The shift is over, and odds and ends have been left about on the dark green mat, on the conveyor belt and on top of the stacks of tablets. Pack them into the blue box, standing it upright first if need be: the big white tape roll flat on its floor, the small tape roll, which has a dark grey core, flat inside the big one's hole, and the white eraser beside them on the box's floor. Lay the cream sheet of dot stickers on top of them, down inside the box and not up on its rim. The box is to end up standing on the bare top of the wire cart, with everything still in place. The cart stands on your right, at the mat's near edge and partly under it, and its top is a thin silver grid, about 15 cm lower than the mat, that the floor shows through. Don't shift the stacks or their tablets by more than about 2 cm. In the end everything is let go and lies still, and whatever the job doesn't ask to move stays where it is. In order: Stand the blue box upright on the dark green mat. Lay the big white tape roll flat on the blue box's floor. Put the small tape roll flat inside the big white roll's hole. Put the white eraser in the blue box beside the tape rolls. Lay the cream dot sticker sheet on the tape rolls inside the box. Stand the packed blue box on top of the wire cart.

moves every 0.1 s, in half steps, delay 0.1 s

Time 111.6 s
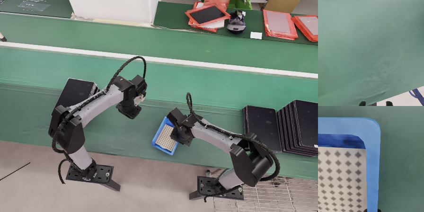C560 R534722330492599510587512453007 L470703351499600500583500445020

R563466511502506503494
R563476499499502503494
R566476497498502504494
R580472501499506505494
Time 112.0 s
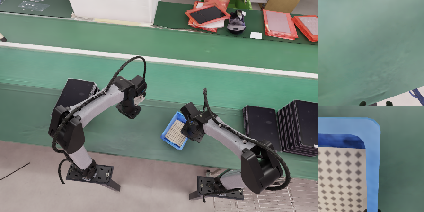C560 R546720332493599510583511446007 L470703351499600500583500445020

R562472502500504504494
R556474496501502506494
R560474491501500506494
R575472492501504506494
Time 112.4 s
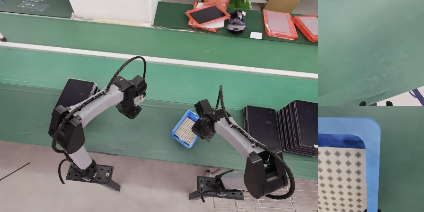C560 R558717333494599510579511439007 L470703351499600500583500445020

R560474494
R555474490500500504494
R560476487500502504494
R573472486501506506494
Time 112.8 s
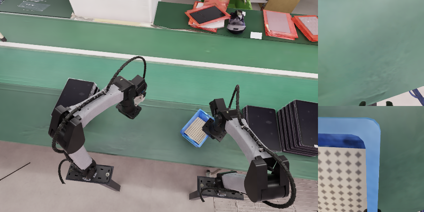C560 R570715332495599509574510433007 L470703351499600500583500445020

R558472491503504505494
R554470488504502507494
R556468487506502506494
R570462488506506506494
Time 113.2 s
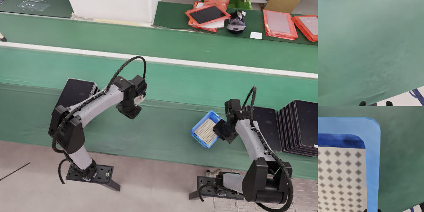C560 R582714329495600507567509427007 L470703351499600500583500445020

R554462493509502504494
R551460492509500504494
R556460487509502504494
R569456482509508504494
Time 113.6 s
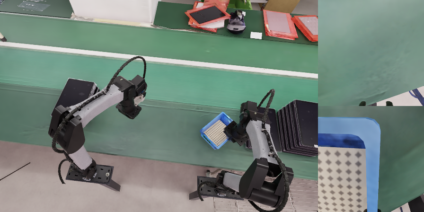C560 R593712326496600507561508421007 L470703351499600500583500445020

R555460490509504504494
R552464485509502504494
R553468479509502504494
R564470471508508505494
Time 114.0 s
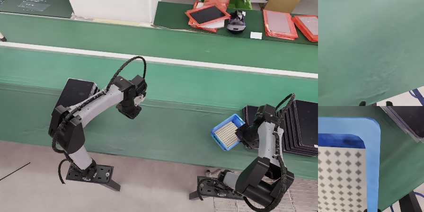C560 R604709322497600508554508416007 L470703351499600500583500445020

R551472481507504503494
R548476478507502503494
R551480472508504502494
R559480459508510502494
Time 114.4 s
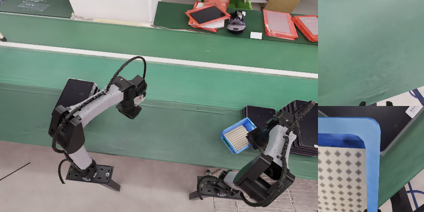C560 R614708315497600507546508411007 L470703351499600500583500445020

R548480471508506502494
R545480470508504502494
R546484465508504502494
R555484452508508502494
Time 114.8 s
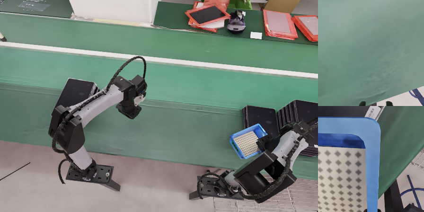C560 R623708308497600507537508407007 L470703351499600500583500445020

R544484464509504499494
R541484463509502499494
R541484456509504499494
R551486446509508499494
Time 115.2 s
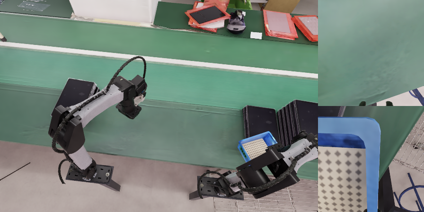C560 R630709298496600507529508405007 L470703351499600500583500445020

R541486459508506498494
R537490461510502497494
R540494455509504495494
R551498441509508495494
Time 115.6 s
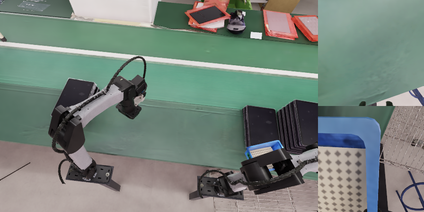C560 R635710289495600507521508402007 L470703351499600500583500445020

R546494456508506493494
R542502458509502492494
R539512456508502490494
R540522443508504493494
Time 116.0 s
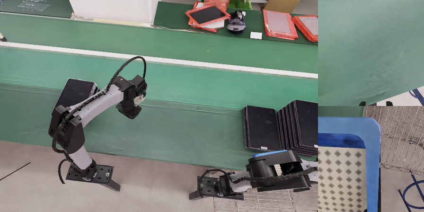C560 R640713279496600508513508401007 L470703351499600500583500445020

R534518456508504493494
R530524456508502493494
R531528451508502493494
R532536441506504494494
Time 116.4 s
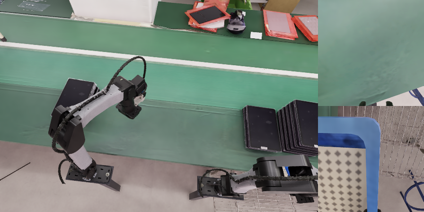C560 R644718270497600508507508401007 L470703351499600500583500445020

R526530454507504496494
R524534459506502494494
R525540457505502492494
R527552448506504494494
